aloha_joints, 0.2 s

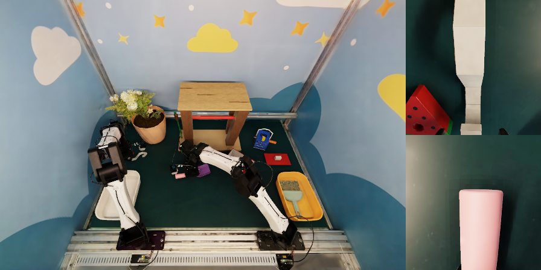R joints 50 144 121 -54 -17 -54, 318 126 16, -8 33 -94, 97 25 1, 21. L joints 23 131 107 -64 0 88, 416 470 40, 2 1 -100, -92 -39 -2, 39. Camera -105 57 884, 64 -2 -77, 0 -100 2
[0.395, 2.289, 1.873, -1.119, 0.008, 1.535, 0.43, 0.865, 2.509, 2.110, -0.939, -0.295, -0.939, 0.23]

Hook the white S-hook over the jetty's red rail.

[0.395, 2.317, 1.876, -1.114, 0.006, 1.537, 0.42, 0.865, 2.509, 2.110, -0.939, -0.295, -0.939, 0.06]
